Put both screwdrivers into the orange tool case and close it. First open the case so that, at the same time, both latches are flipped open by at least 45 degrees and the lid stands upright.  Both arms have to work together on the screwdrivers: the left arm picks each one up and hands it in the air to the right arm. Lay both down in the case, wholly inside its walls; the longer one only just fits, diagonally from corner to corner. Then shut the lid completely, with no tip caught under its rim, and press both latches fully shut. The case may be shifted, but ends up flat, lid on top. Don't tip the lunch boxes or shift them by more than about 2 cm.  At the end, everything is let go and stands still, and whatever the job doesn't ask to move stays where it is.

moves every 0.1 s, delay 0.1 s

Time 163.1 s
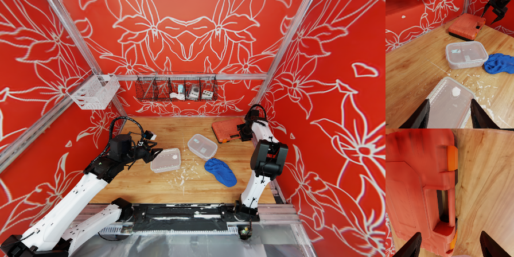C549 R583671383498594533521533408070 L456637336560549563572501430052

R492456499507500499506
R493458500507500499506
R493457501508499499500
R493456503509499499500
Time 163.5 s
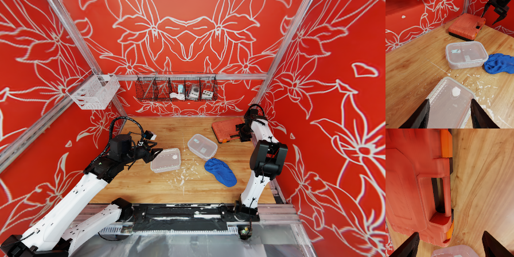C549 R580670381495595530521530407075 L456637336560549563572501430052

R493457502508499499500
R493458502508499499500
R496460503509500498500
R498463504509500498500
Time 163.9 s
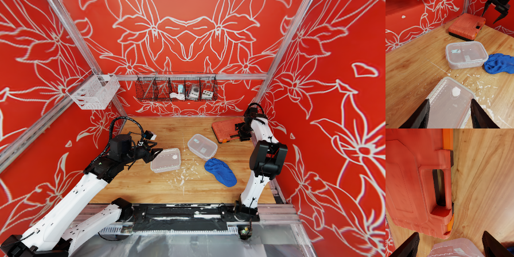C549 R578667380493596528522529407075 L456637336560549563572501430052

R500465504509500497500
R500465505510500497500
R501465506511500497500
R501465507511500497500
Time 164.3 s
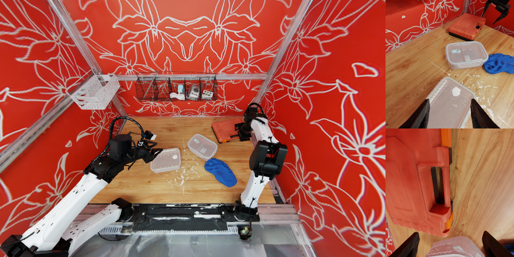C549 R578667380493596528522529407075 L456637336560549563572501430052

R501467507510500497500
R501474506508500498500
R501487504504500499500
hold
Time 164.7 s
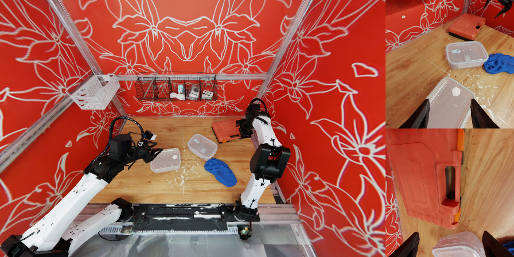C549 R577657381495593537523537410075 L456637336560549563572501430052

R500504501
R500504500
R500504500
R500504500
R500504500
R500504500
R500504501
R500504500
R500504500
R505508503500501498500
R510511506501502496500
R520520511503504492500
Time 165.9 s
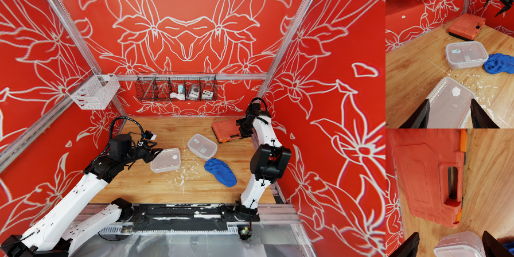C549 R578657382495592538523538410075 L456637336560549563572501430052

R530527514504506488500
R529525513504506488500
R533523517506506487500
R539522520507507485500
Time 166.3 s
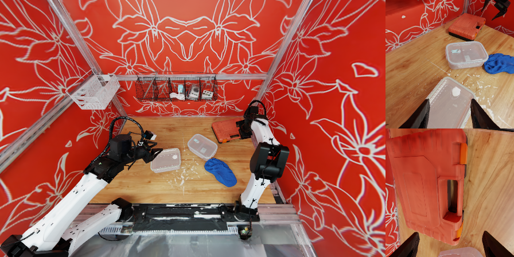C549 R582665386504591541523539411075 L456637336560549563572501430052

R539520518507507485500
R541523519507507484495
R542523519507507483495
R540520518507506484500
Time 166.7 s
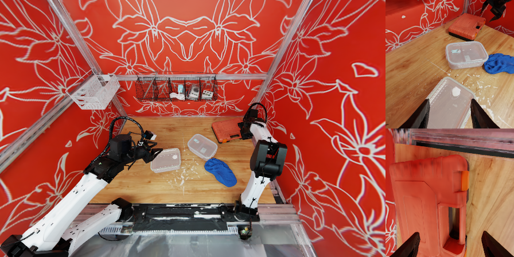C549 R591672391517587546522542412071 L456637336560549563572501430052

R536521515506505485500
R531520513505504487500
R524513509504503489500
R518512505503502492500
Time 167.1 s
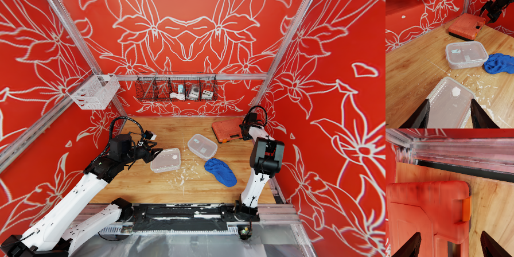C549 R598679395527583549523544413071 L456637336560549563572501430052

R514513501502502494500
R512514499501501495495
R512515496500501496495
R511515495499501496495
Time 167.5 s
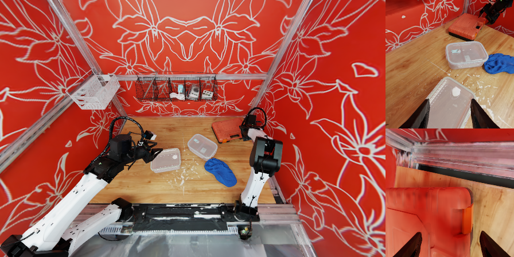C549 R599682396529581551523546414066 L456637336560549563572501430052

R511514494500501497500
R510511495500501497500
R510510495499501497500
R510511494498501497500
